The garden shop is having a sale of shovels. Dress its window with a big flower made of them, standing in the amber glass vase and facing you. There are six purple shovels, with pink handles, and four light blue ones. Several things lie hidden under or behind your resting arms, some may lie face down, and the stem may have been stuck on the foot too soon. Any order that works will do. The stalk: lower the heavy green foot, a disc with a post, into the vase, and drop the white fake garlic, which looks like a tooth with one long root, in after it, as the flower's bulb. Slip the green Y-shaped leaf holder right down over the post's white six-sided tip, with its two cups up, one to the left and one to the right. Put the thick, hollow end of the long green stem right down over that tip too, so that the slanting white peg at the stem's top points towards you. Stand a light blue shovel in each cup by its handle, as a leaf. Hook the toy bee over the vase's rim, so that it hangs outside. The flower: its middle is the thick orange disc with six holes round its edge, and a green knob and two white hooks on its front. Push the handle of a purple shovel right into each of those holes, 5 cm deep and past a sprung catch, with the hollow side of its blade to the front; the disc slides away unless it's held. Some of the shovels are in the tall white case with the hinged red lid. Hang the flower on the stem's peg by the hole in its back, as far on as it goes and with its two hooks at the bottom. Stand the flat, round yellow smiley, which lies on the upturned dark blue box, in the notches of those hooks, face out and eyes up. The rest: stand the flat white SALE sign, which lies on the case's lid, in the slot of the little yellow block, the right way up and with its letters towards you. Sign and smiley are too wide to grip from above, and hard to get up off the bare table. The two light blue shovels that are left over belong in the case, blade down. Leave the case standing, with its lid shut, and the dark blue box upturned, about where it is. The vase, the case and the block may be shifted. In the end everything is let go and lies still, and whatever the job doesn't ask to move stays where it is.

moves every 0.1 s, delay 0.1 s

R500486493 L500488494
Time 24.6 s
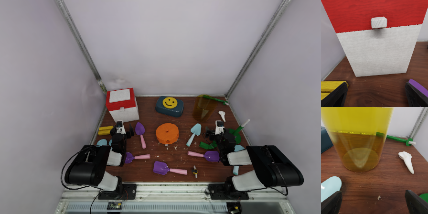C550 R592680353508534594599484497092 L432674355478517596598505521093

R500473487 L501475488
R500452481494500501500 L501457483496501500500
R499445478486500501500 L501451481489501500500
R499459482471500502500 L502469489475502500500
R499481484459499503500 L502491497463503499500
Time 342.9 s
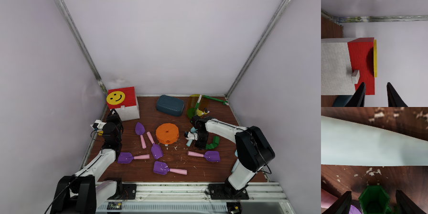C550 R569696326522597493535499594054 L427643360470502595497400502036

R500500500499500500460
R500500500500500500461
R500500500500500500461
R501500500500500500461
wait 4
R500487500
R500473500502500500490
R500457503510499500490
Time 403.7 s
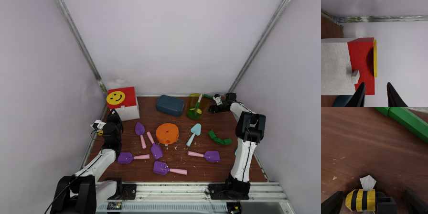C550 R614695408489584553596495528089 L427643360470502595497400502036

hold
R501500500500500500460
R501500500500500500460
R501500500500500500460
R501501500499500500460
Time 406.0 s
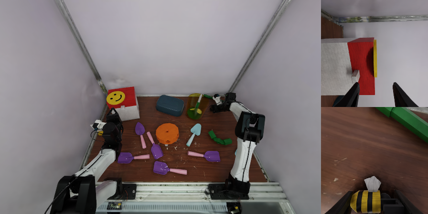C550 R614695408488584553596495529059 L427643360470502595499400502065

R494462473500501502490 L534498498494513527509
R484460457500505508490 L540499497494516533500
R475461448499508513490 L541502496494517536500
R466463445496512520490 L541505496495517537500
R461464449494515525490 L542506496497517538500
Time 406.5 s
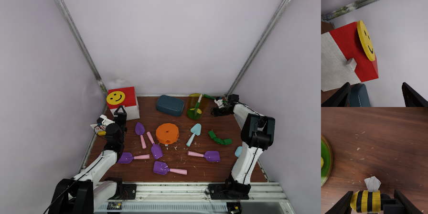C550 R609688390485588545597505523059 L439641360485500599531405504083

R458466453491518528490 L543505495499517539500
R455469454488519530490 L543503494501517539500
R454471456485519530490 L542501493503516539500
R455472456483519531490 L542499493505516539500
R457471457482520530490 L542499492507516538500
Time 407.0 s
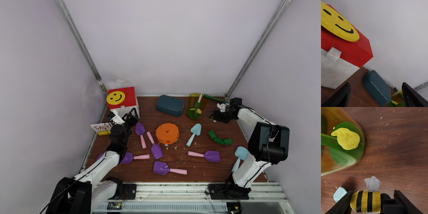C550 R597679372469588537594534496059 L454641359506500600569428496083

R458470457480520529490 L542499492509516538500
R459468459479520528490 L542498492511517537500
R460468460477520528490 L542498492512517537500
R462469459476520527490 L543497492514516536500
R463469459474520526490 L544495492516516536500
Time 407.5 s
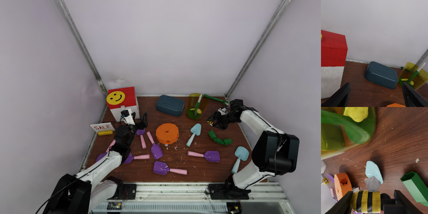C550 R586669358452584526574555462059 L469641356527499596590465474083

R463468459473520525490 L544492492519516535500
R463467461472520524490 L543489492521516533500
R464466462472520523490 L544486492523517532500
R464466463470520523490 L544486491524517531500
R465466466469519522490 L544487490526517530500
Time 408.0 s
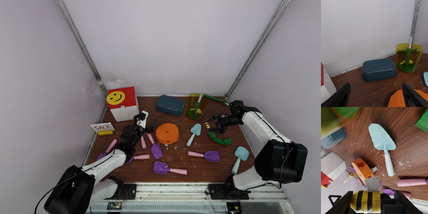C550 R575660346437576515547552429059 L485641354547498588588510453083

R465466468468519522490 L545488489527516529500
R464464474468519520490 L545490488528516528500
R464460480468519519490 L545490487529516527500
R460459494471517518490 L544490487531516525500
R458459505472516516490 L545491486532516524500
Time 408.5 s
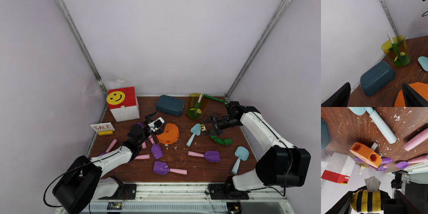C550 R564653337425566503519526405059 L502640350566496575565553446083

R459468517479512513490 L546492485533516523500
R463479525483509511490 L546493483533516521500
R476488520489506508490 L545494482534516520500
R487490513495504506490 L545496482535515519500
R493488506499502505490 L544498481536515517500
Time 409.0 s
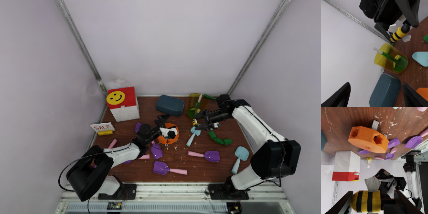C550 R552648342420560498505505400059 L520641344581495558534585460083

R495487504501501505490 L544499480536515515500
R495487503502500505490 L538499482532513512500
R495488503502499505490 L532498484528511509500
R496489503502499504490 L520495490520507505500
R497493502502499503490 L511494494512505502500
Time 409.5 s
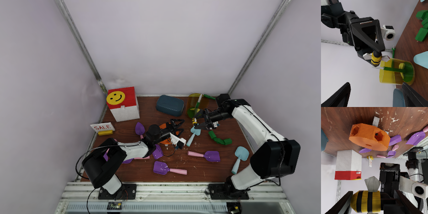C550 R552646343418557499503504400059 L535643337591493542512599489083

R498498500 L506494497507503500500
L505495498504502499500
R500502499 L504495499503502499500
R500502499 L504496499
R500503499 L504497499
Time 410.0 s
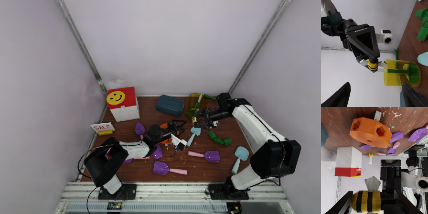C550 R551644343417555500504505400059 L536642336592492539510599497083

R500503500 L503499499
R500503499
R500502499
R500503499
R500502499
R500502499
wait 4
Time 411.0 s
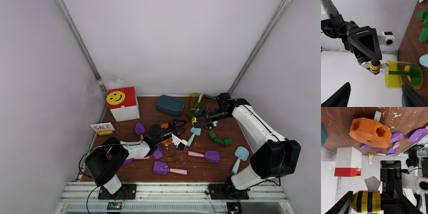C550 R551644343417555500504505400059 L537642336592491538511599498083

hold
L508499503
L517498507
L523498510
L522501510499499502500
L517505510498498503500
L513506509498497503500
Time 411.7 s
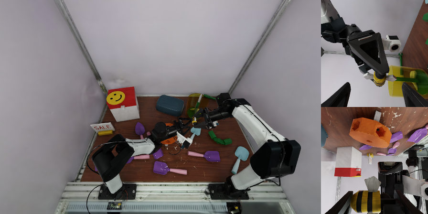C550 R551644343417555500504505400059 L545639337593488535513599499083

L509508509498497503500
L507508508498497503500
L506507508499497503500
L506506507499497503500
L507506507499498503500
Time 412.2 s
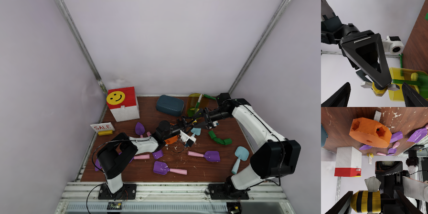C550 R551644343417555500504505400059 L549639339593489535512599499083

L507507507499498503500
L504507506498498503500
L502508505498497503500
L500507504498498503500
L499506504499498502500
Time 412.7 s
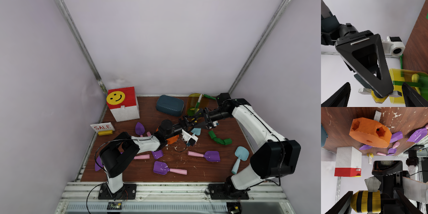C550 R551644343417555500504505400059 L552639340593490536512599499083

L499506504499498502500
L499506504499498502500
L499505503
L499504503
L499502502
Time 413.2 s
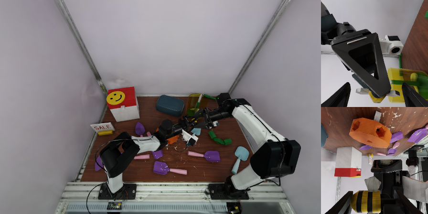C550 R551644343417556500504505400059 L552640341593491536510599498083

hold
hold
hold
L499500500500500500460
L500500500500500500460
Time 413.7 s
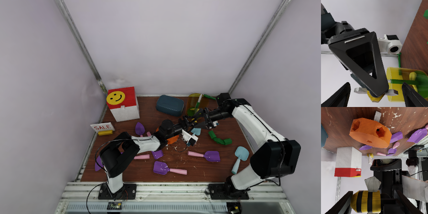C550 R551644343417556500504505400059 L552640341592492537509600498074

L500500500500500500460
L500500500500500500460
L500500500500500500460
L500500500500500500460
hold
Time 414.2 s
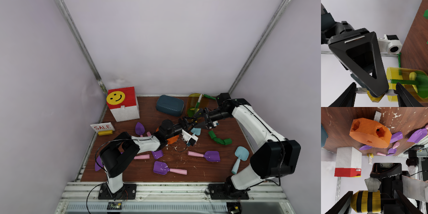C550 R551644343417556500504505400059 L552640341592492537509600498065

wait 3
R500500500499500500520
R500500500499500500520
R500500500500500500518
hold
hold
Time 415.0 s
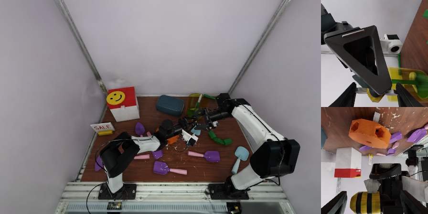C550 R551645343417556499504504400078 L552641341592492537509600498065

hold
R507494500
R514489500
R522483500
R527479501
R526480499
R523482495
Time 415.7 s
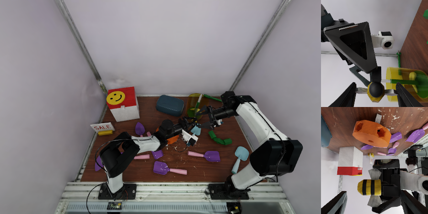C550 R557640344417556501503505400078 L552641341592492537509600498065

R514488494
R507493494
R502496495
R501497497
R501497499
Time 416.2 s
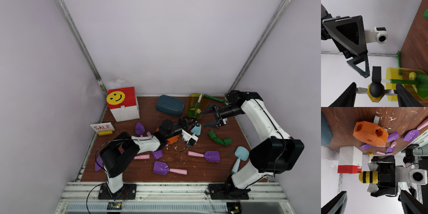C550 R561637343417556499504505400078 L552641341592492537509600498065

R501497500
R501497501
R501498501
R501499501
hold
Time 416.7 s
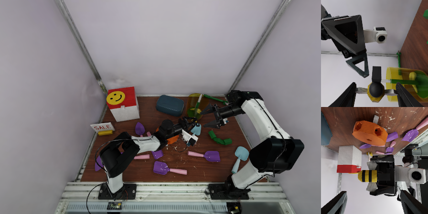C550 R561637343417556498505505400078 L552641341592492537509600498065

hold
hold
hold
R511508498502501496486 L501500505495499499490
R521516496504501492486 L502501510489498498490
R540532490506500485493 L503503519479497496490
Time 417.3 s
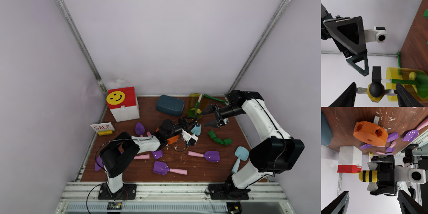C550 R563638343417556499504505400068 L552640341592492538510599497065

R552543484509499479500 L504506525471495495490
R561548482511496474500 L503510531465494494490
R564550482512493471500 L501513533461492493490
R566551486510490469500 L500516532459492492490
R568553487507488468500 L499517531459491492490
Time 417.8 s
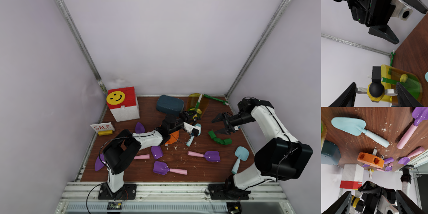C550 R583653338431572504504509401064 L554640352589498545519593468065

R571551491505486468500 L497516530459490491490
R574552493502485469500 L496515529459489491490
R576553498498485470500 L494515528459488490490
R577553500496485471500 L494515528460488490490
R566544503495486474500 L493517527460487489490
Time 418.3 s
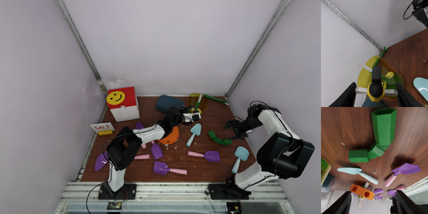C550 R606667336455589501517510402064 L554642363584508553533570437065

R557533506497488477500 L491517527461486489490
R539518506499491483500 L490517525461485488490
R525508505501494488500 L489516524462484488490
R515503502501497491500 L489515522464484488490
R511501502501498493500 L488515521465484488490
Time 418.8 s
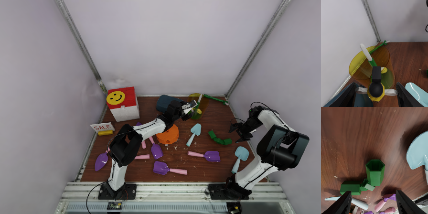C550 R622680337473596492530501405064 L551646375576523561555529422065

R509501501500499494500 L495519521471486490490
R508501501500499495500 L502523522477488492490
R506500501500499496500 L510527520484492495490
R504500501 L514529517489496498490
R502499501 L509520510493498499490
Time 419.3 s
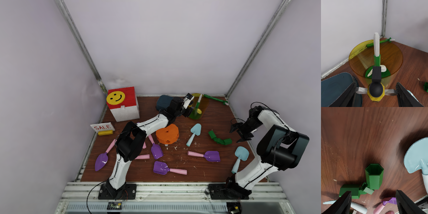C550 R624680337478597492532499405064 L551653384570532564568501426065

L505509504496499499490
hold
L501495501
L500495501
L500495501
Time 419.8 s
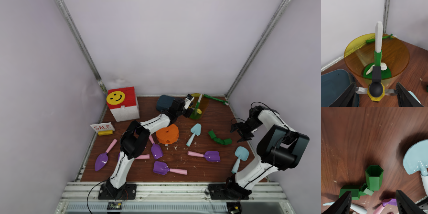C550 R625680338479597492532499405064 L553658386569535564569498427065

L501497500
L501498500
hold
hold
hold
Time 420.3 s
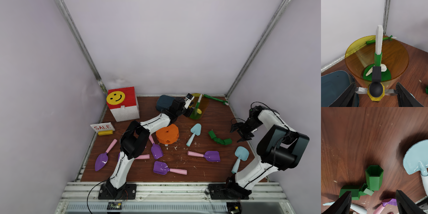C550 R625680338479597492532499405064 L553657386569534564569497428065

hold
L500502500499501501490
L500504500498503501490
L500506500497504502490
L499509500496505502490
L499514500495505503490
L499517500495506503490
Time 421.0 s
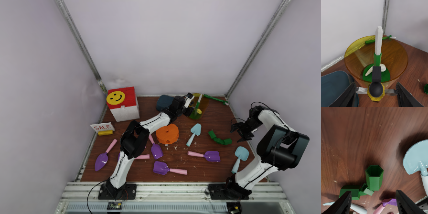C550 R625680338479597492532499405064 L553656386570536562568496427065

L500518499496505503490
L500518499497504502490
L500516499499503501490
L501515499
L500516500
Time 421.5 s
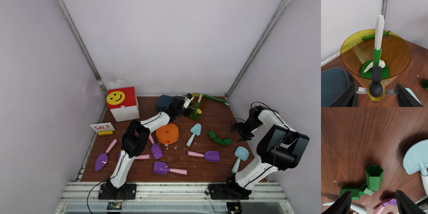C550 R625680338479597492532499405064 L553660386571540558566494425065

L500517500
L500517499
L499515499
L499514499
L499513499
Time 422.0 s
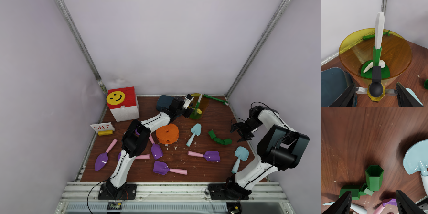C550 R625680338479597492532499405064 L553661387571539558565494425065

L499513499
L499513499
L499512499
L499508499
hold
hold
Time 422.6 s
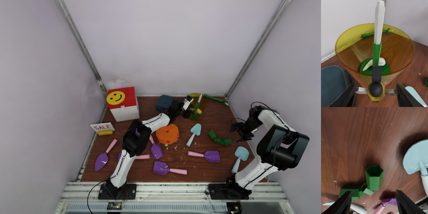C550 R625680337479597492532499405064 L553665386572540557564494424065

hold
hold
R498509499 L500500499499500501516
R495518498 L500500499499500501516
R492532497 L500500499499500501514
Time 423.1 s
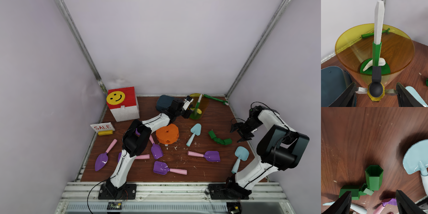C550 R625681337479597492532499405064 L553665386572539557564494424072

R491542497
R492540501 L492495494
R495536504503501499500 L485490489
R498526506 L477483483
R498519504 L473465481503500498500
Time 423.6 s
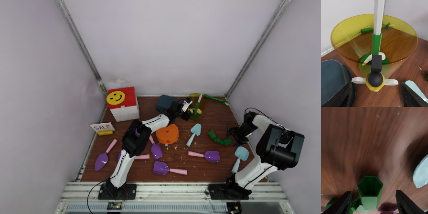C550 R622692335479597491533499406064 L550670384570544555564493424079

R498513504 L475447483505500496500
R496512501 L480444485506500495500
R495512499 L485452488505500496500
R495512498 L487467488503500497500
R496510498 L488477490
